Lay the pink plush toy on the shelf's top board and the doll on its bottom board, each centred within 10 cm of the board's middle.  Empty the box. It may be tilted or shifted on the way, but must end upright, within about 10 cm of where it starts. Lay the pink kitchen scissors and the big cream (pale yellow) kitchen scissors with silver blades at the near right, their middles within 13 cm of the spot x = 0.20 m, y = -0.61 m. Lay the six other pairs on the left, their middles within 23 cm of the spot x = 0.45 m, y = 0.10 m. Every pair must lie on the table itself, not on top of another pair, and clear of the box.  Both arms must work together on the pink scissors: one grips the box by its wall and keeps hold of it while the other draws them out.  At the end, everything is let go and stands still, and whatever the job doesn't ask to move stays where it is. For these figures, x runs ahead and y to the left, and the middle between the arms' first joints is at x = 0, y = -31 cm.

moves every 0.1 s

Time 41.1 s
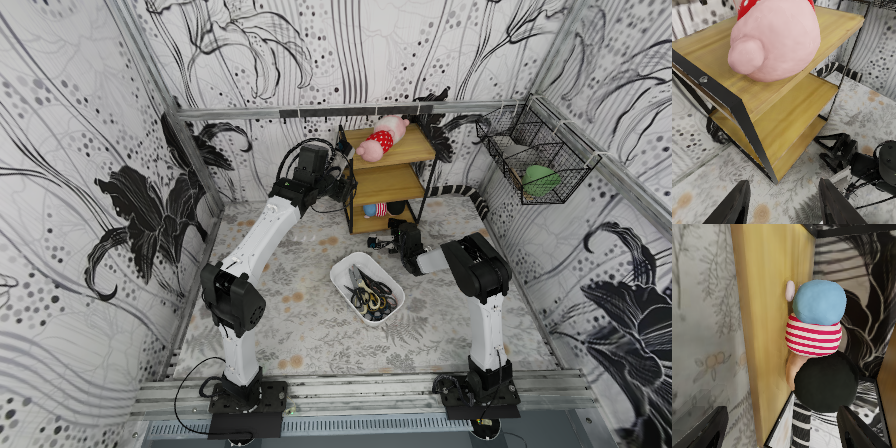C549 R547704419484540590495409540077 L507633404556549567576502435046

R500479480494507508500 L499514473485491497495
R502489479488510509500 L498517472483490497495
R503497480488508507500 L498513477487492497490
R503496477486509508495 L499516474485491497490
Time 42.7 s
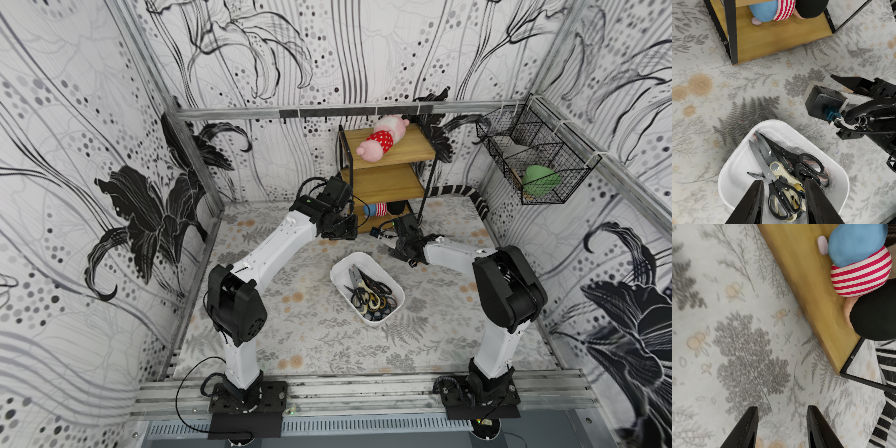C549 R550700398497576564541442570034 L508663379540584538591468474027

R497490473484509510494 L504527471480492497500
R497491477486507509500 L503524475483494497500
R497489475485508510500 L505528472480493497500
R497489472483509511500 L505531471478492497500
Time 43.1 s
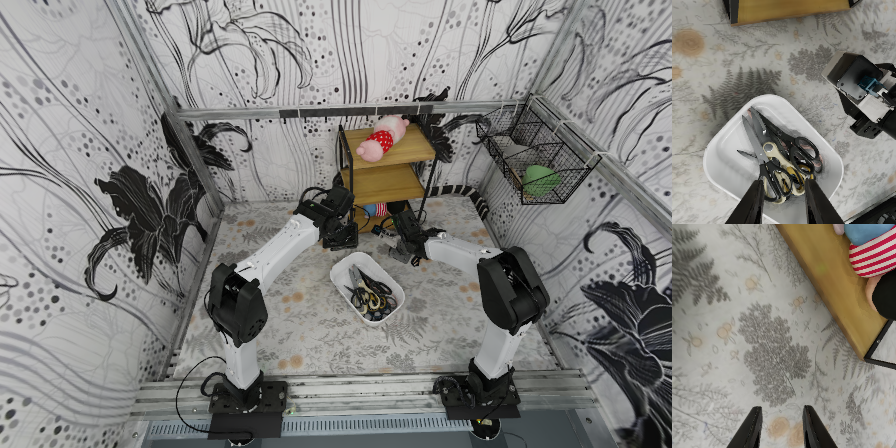C549 R549699393497583555551454573031 L508669374539587529592464485027

R497489477487507509500 L505526476482494498500
R498488475485508510500 L505532472479493498500
R499489472483510511500 L506534470477492498500
R499489477486508509500 L505527474481494498500
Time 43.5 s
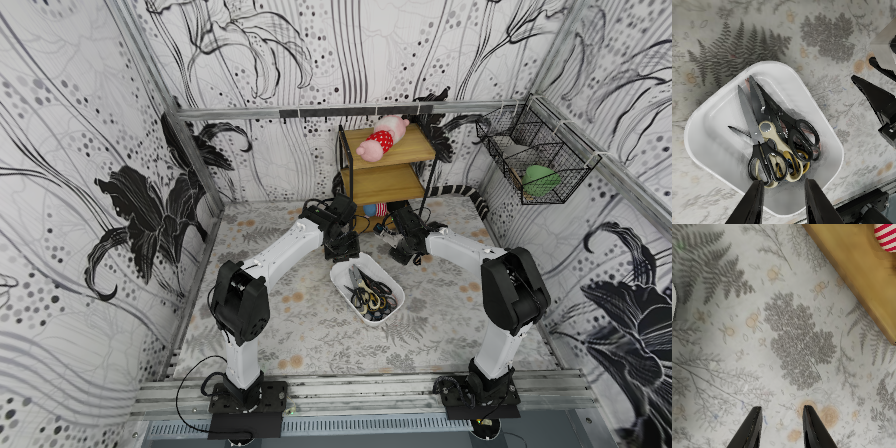C549 R548698387493590542562471573031 L509678367539591515592461501027

R499489474485509510500 L506530472479494498500
R501489473484509510500 L505531471479493498500
R501488477486508509500 L505526474481494498500
R501487479487508509500 L506526476482494497500
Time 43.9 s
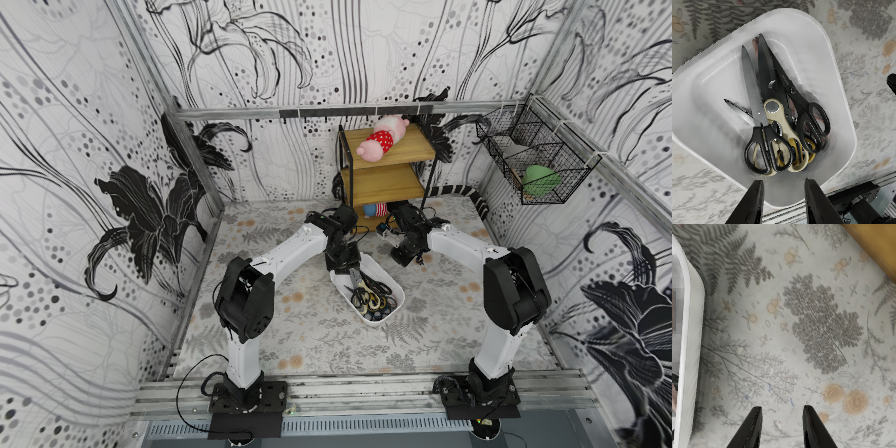C549 R548698381490595531570485570031 L509686361539592502591461514027

R500488479488507509500 L507522479484494496500
R500488480489506508500 L507522480485495496500
R500488482490505507500 L508520483487496497500
R500487485492504507500 L508516485489496497500
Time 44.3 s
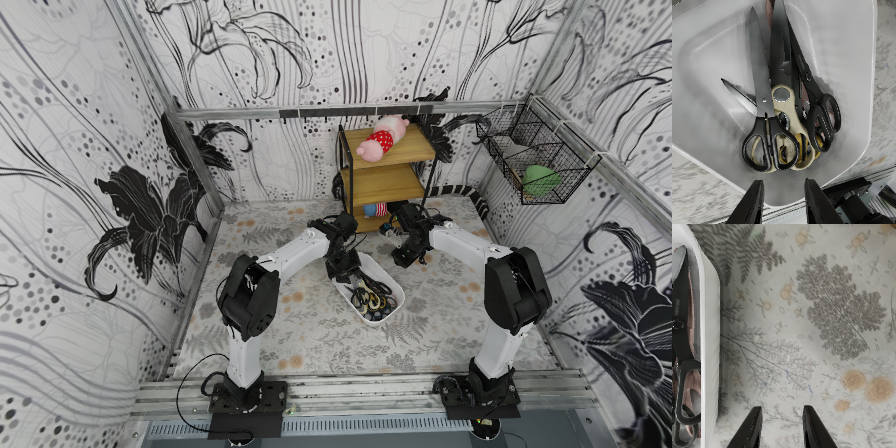C549 R548698377486596522575495566031 L510693357541591493589462524027

R499487489495503506500 L507510488492498497500
R500488488494503506500 L505506491494499498500
R500487487494504506500 L504503493496500498500
R500486486493504507500 L503503493496500499500
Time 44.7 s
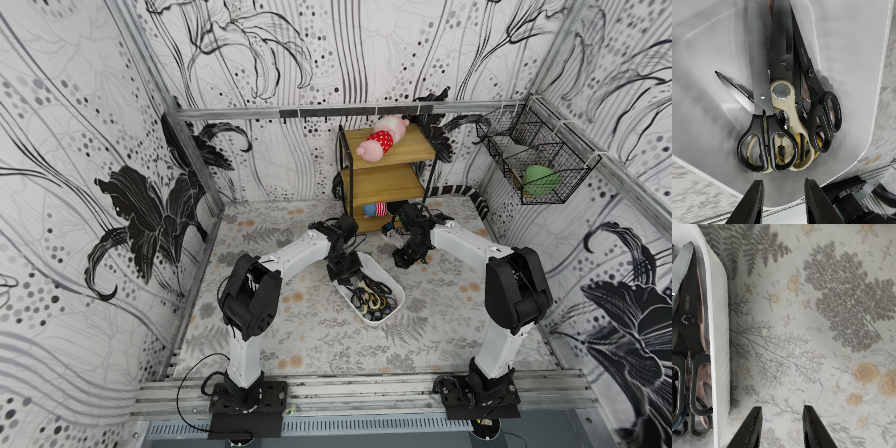C549 R548698375484597518577501564031 L511694356542590492588461526027

R500486485492505507500 L502503493496501500500
R499485485492505507500 L501503493496501500500
R499486486493504506500 L501503493497501500500
R499487489495502505500 L501502495
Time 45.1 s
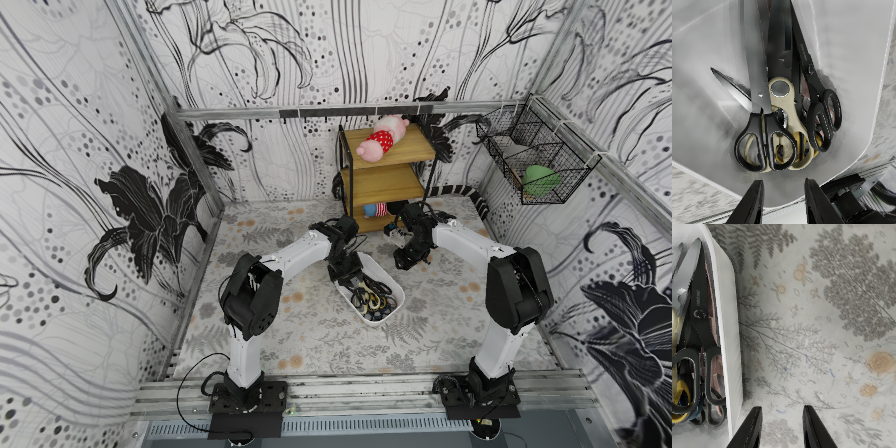C549 R548697372481597512580508559031 L512694355543590490588461527027

R499488491497501504500 L500501496
R499487494498500503500 L499501498
R499487495499500503500 L498500499
R499487495499500503500 L498500499
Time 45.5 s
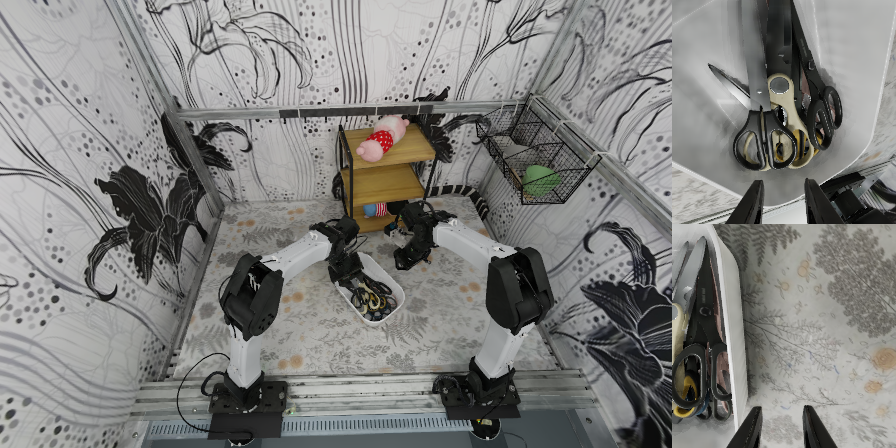C549 R548696372479597511581511558031 L512694355543590489588461527027

R500490496
R500494497
R500498498
hold
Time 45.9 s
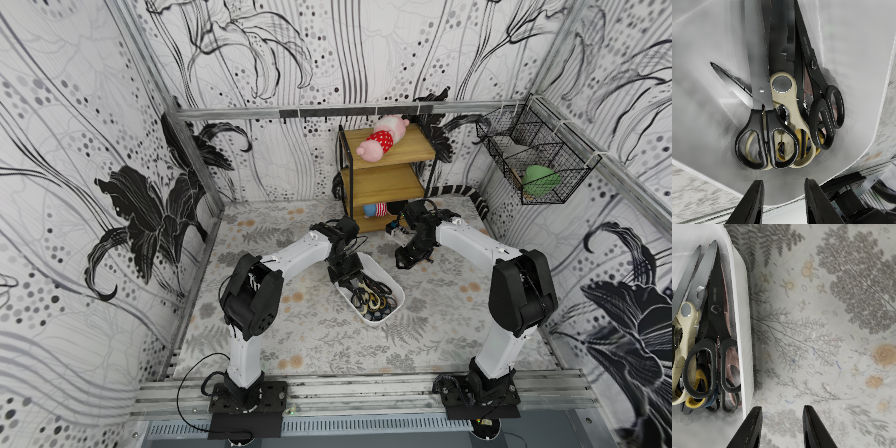C549 R548694371477597511580512558031 L512695354543590489588461527027

hold
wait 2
L505511493497502502500
L510523485494504504500
L511525483493504505500
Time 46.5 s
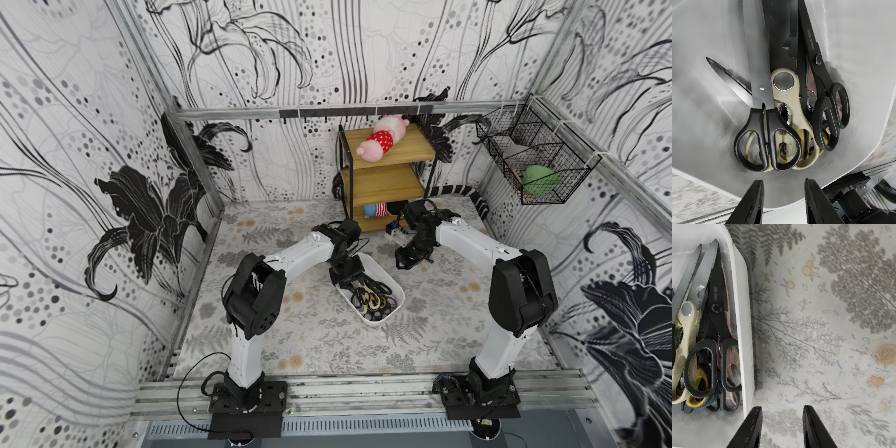C549 R548694370477597510580513558031 L513698352541590486589464526027

L506530486492503506500
L500530491492501506500
L498525495494500505500
L499520496495500504500
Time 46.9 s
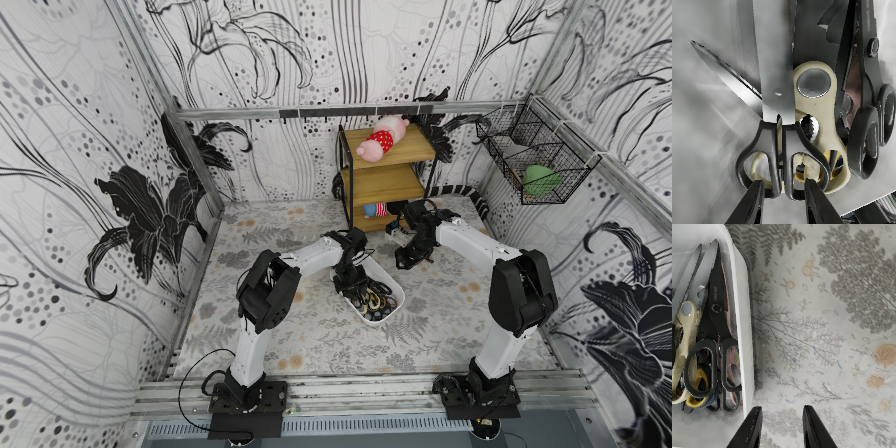C549 R548694370477597510580513558031 L514706349535591478592471526027

L501514497497500503500
L503512497497500502500
L503509498
L503506499
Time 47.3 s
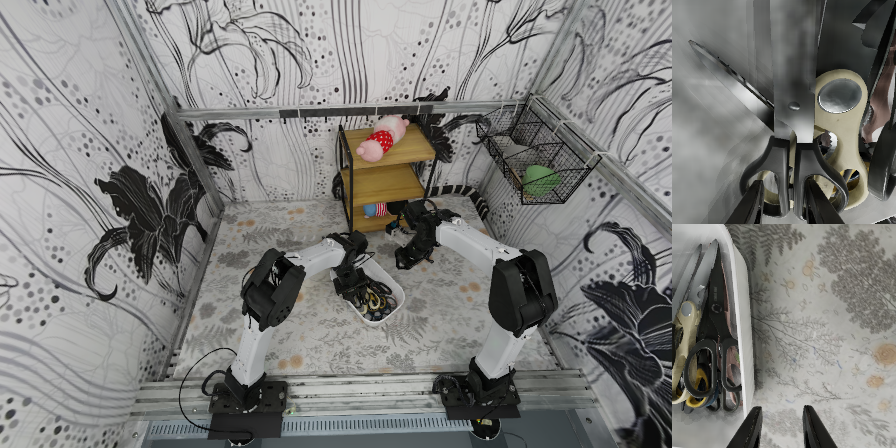C549 R548694370477597510580513558031 L513709348533591476593474527027

L503503500
L503502500
L503502500
L503501500
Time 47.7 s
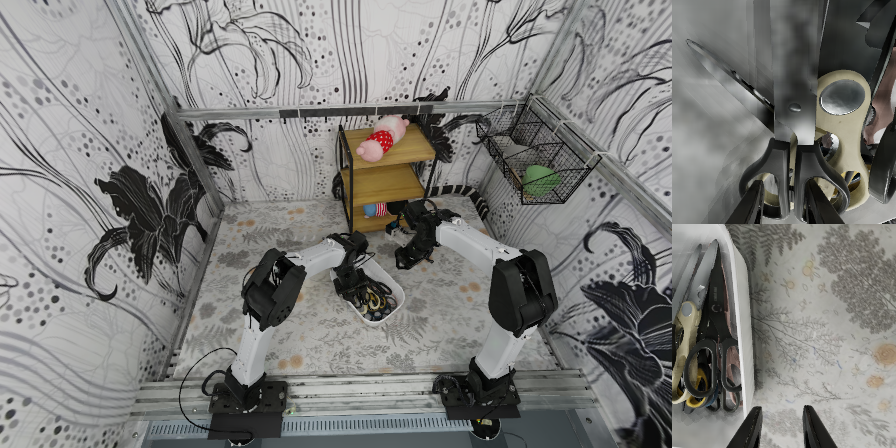C549 R548694371477597510580513558031 L514710348533591475593474527027

L502501501500500500473
L502501501500500500473
L499502499500500501484
L498501500500500501485
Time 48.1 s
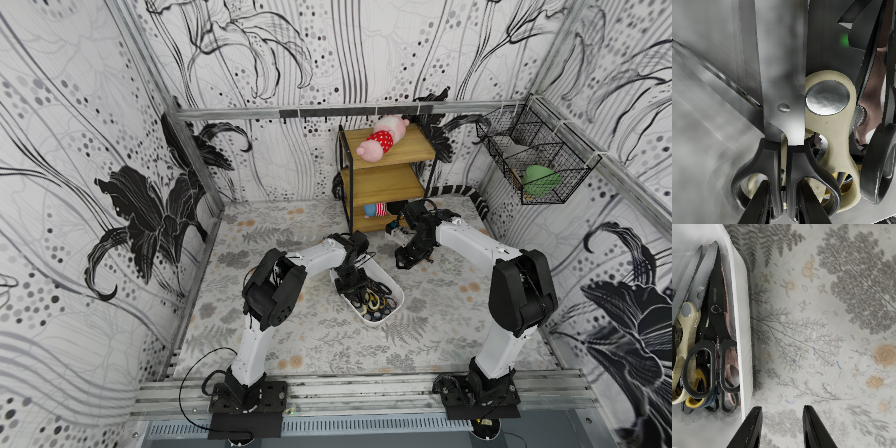C549 R548694371477597511580513558031 L515709348534591476592473527016

L498501500500500501485
L498486500502500502490
L498471500503500502490
L499452501511500504490
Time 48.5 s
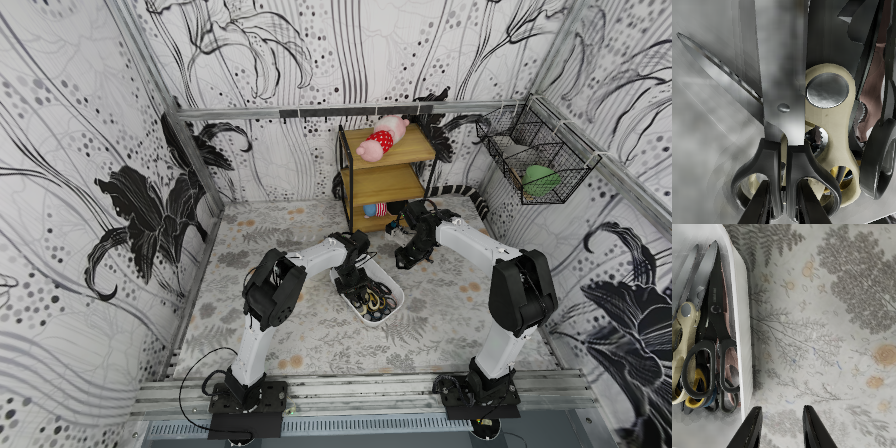C549 R548694371477597511580513558031 L514708348532592476593475527016

L499436502518500504490
L499443503517500502490
L499455505513500500490
L496476507508499500490
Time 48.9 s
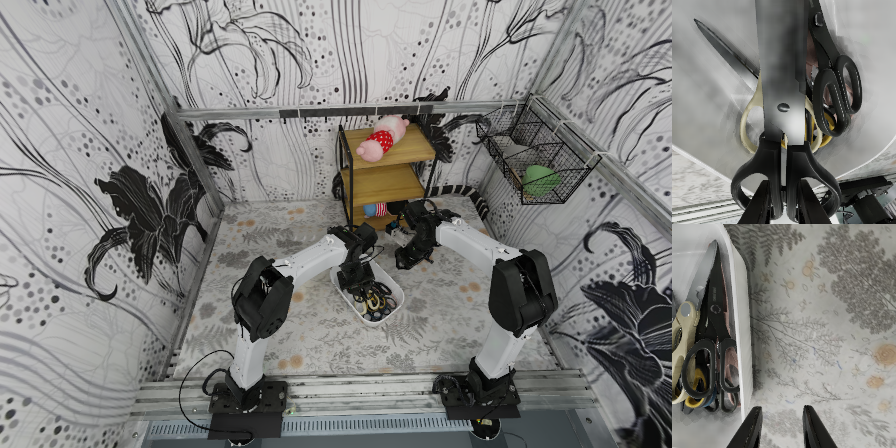C549 R548694371477597510580513558030 L516695347530594486594474522016

L495488505504498500490
L496489505504498499490
L498489505504499498490
L498489504504499498490
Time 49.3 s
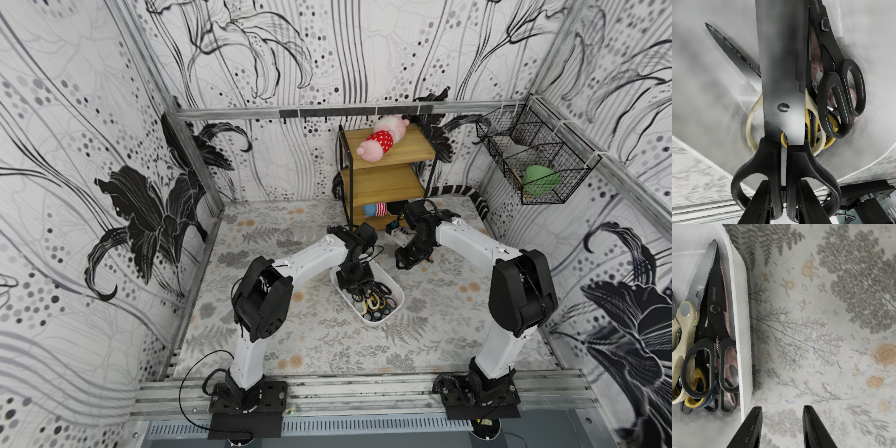C549 R548694371477597510580513558030 L515695347528595487594475523016

L499489504503500498490
L499492503502500498490
L499497502
hold
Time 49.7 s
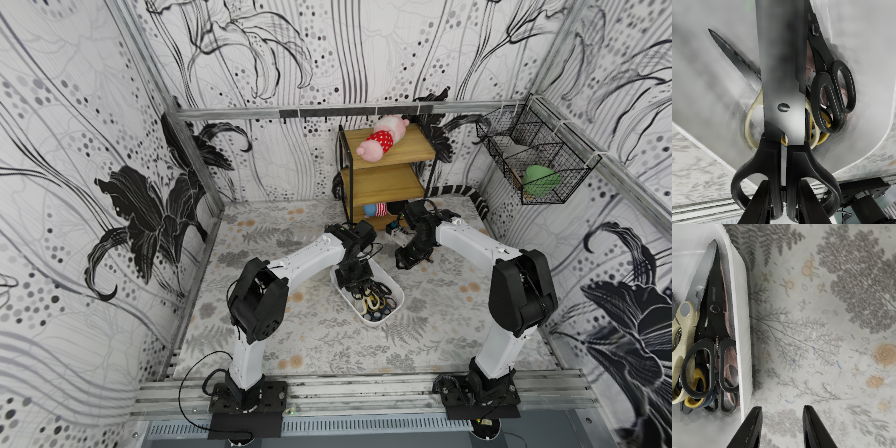C549 R548694371477597510580512558030 L515692348529595489594473523016

hold
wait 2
L486500505500500501490
L472500510
L460501514500500503490
